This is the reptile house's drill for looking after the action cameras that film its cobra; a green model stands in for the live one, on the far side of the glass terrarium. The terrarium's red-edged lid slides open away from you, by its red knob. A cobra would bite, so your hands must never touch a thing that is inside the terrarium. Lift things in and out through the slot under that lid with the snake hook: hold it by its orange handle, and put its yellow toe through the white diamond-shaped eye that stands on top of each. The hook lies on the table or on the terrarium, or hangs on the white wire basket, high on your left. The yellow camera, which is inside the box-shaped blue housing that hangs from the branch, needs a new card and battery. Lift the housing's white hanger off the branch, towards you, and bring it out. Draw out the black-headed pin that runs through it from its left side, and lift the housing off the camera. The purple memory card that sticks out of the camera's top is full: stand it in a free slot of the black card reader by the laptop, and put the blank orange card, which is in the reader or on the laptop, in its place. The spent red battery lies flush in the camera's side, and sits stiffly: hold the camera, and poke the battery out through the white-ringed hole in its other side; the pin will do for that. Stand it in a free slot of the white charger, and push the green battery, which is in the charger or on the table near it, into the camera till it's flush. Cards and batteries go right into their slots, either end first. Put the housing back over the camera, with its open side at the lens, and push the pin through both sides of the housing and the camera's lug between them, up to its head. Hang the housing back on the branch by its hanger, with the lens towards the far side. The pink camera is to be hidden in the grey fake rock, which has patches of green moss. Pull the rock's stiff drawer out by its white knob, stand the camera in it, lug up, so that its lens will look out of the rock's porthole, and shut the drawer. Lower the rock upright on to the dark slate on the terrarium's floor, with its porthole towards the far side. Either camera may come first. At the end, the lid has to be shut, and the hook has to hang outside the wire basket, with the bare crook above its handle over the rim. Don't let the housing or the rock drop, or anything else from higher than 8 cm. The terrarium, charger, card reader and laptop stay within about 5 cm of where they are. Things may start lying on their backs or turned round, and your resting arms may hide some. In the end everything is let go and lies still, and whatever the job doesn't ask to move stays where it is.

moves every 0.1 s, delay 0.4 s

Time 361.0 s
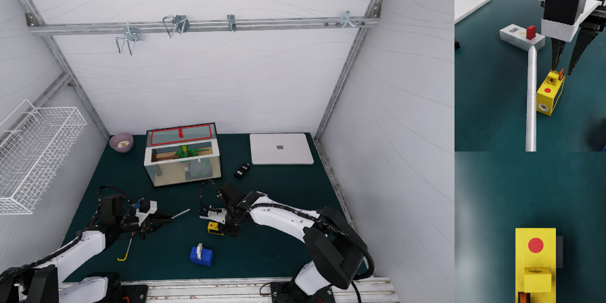C548 R487697336456589507518501598021 L446682338593525526527498404016

R507491470502501513500
R505498469501501516500
R499498472503501519500
R495494475504502521500
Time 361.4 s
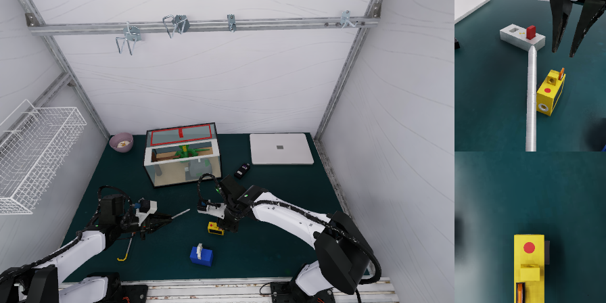C548 R486688337454588509518500598021 L446682338593525526527498404016

R493492475505502523540
R493490477505502524540
R493490479504502523523
R493489483504502520500
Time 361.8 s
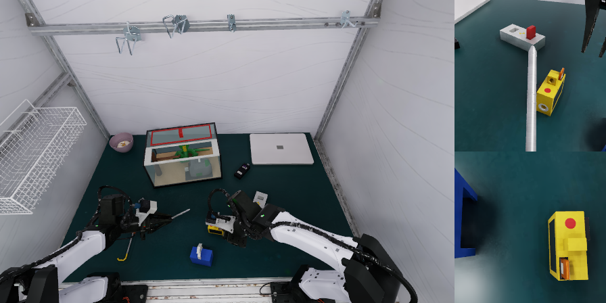C548 R491689325443582511520500598021 L446682338593525526527498404016

R492488487503502518500
R493489490503502515500
R495490494503503513500
R496491495503503511500
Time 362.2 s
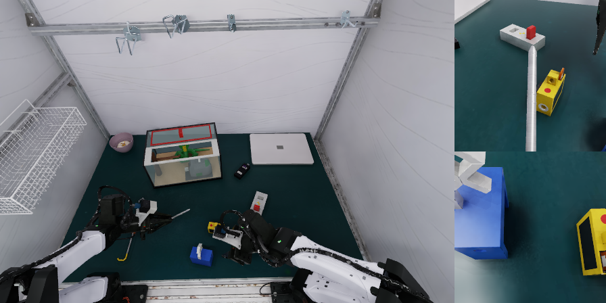C548 R492690316430569515521500598062 L446682338593525526527498404016

R497492497503503510500
R498493497503503509500
R499493497503503509500
R498493498503502508500
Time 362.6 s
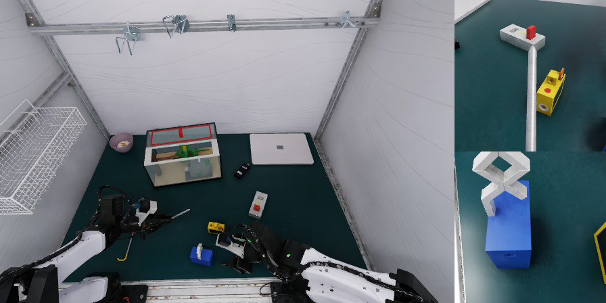C548 R491690311422560516521501598062 L446682338593525526527498404016

R498492501502502506500
R497492504502502505500
R497493504502502504500
R498493503502502504500
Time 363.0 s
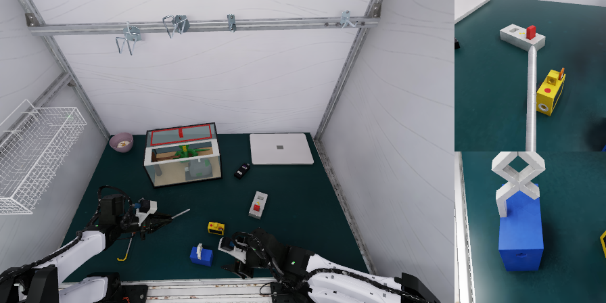C548 R492690308418555517521501598062 L446682338593525526527498404016

R498494503502501503500
R498494503501501503500
R498495503501501503500
R498494503502501503500
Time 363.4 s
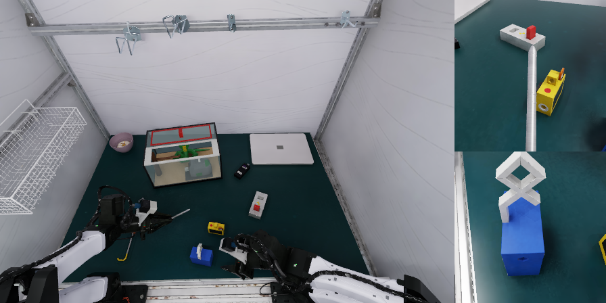C548 R492689308417553518522501598062 L446682338593525526527498404016

R498494502502501503500
R498494503502501503500
R498494502501501503500
R498494502501501503500
R498494503501501503500
R498494502502501503500
R490501504502499503500
R481508505502497503500
R475513506501496503500
R474508505502496505500
R476494504505496509500
R477485505506497511500
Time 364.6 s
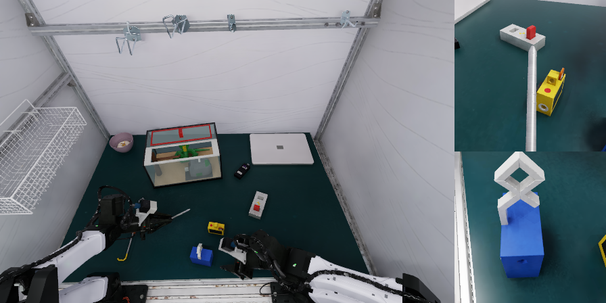C548 R491690309417553518522501597062 L446682338593525526527498404016

R479486505505498510500
R482492504504498508500
R485491503504499507500
R486489504504499507500
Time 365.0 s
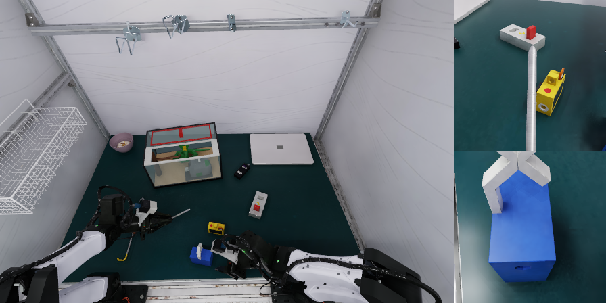C548 R486699310421559515520503598062 L446682338593525526527498404016

R487489504503500507500
R487492506503500505500
R487493505503501505500
R486491506503501505500
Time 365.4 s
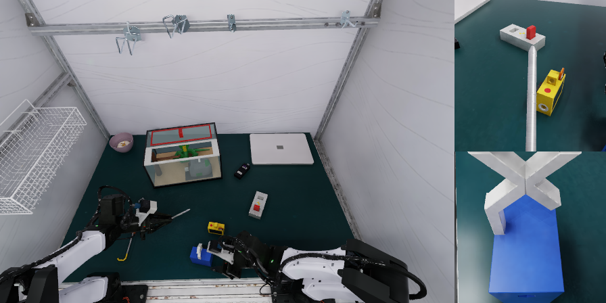C548 R482700310418556514518502598062 L446682338593525526527498404016

R487487506503501506500
R489484507503501507500
R489483506503501507500
R490484506503501506500
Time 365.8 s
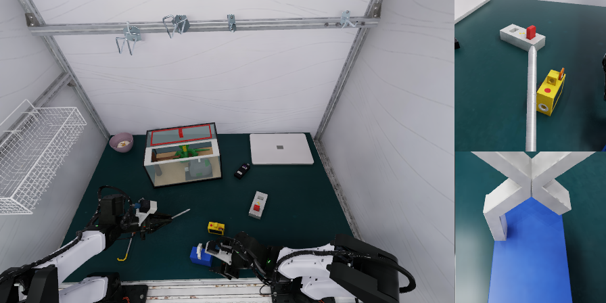C548 R480702310418556513517502598062 L446682338593525526527498404016

R491485505503501505500
R492486505502501505500
R492486505502501505500
R492486505502501505500
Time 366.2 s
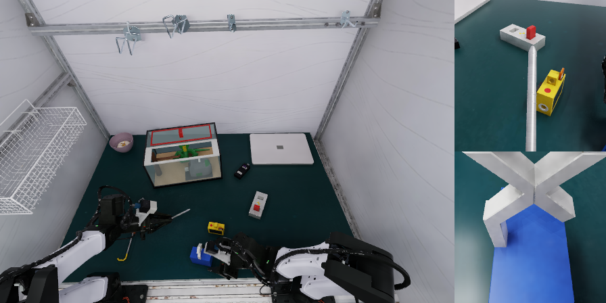C548 R480702310418555514517502598062 L446682338593525526527498404016

R492486505502501505500
R492486505502501505500
R492486505502501505500
R492486505503501505500
R493487505503500505500
R495490504502500504500
R496493503
R497494502
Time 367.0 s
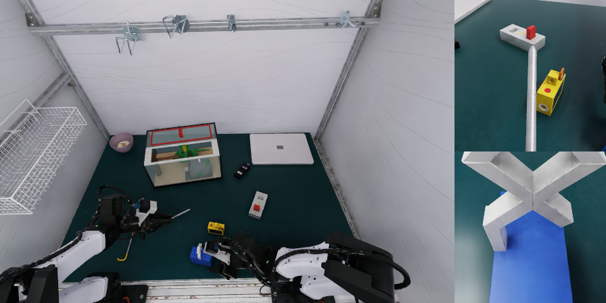C548 R479701310417554514518502598062 L446682338593525526527498404016

R497494501
R497495501
R497495501
R498495502
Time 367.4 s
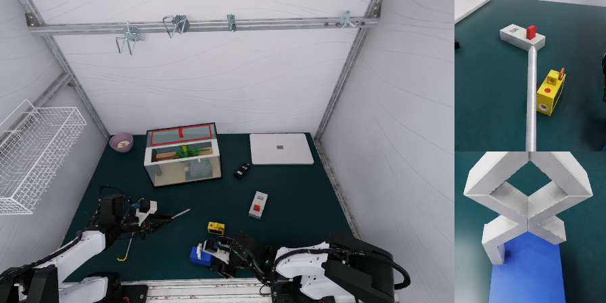C548 R478700311416552515518501598062 L446682338593525526527498404016

R498495502
R498495502
R498495501
R497495501
R497495501
R498495501
R498495501
R497493501
R496491502502499503500
R496491502502499503500
R497493502
R498495501501499501500
R499497500
R499497500
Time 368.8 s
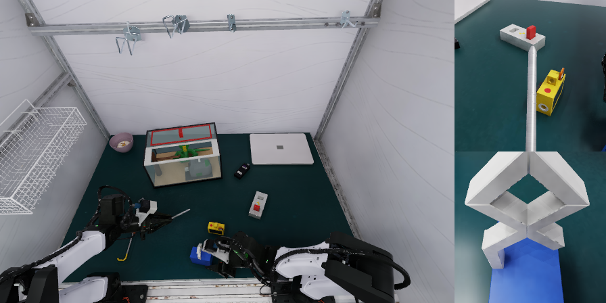C548 R478699311416552515518501598062 L446682338593525526527498404016

R499497500
R499498500
R499498500
R499497500
R499497500
R499497500
R499497500
R499497500
R499497501
R499497501
R499497501
R499498500
R499497501501500501492
R499497501501500501492
R500498501501500501484
R500497501501500501484
R500498501501500501484
R500497501501500501484
R500498501501500501484
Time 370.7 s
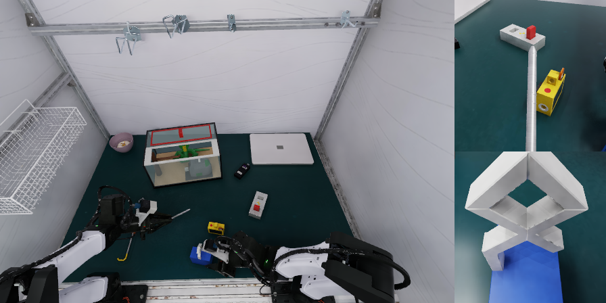C548 R478699311416552515518501598056 L446682338593525526527498404016

R500498501501500501484
R499497501501500501492
R500497501501500501492
R500484501501500501492
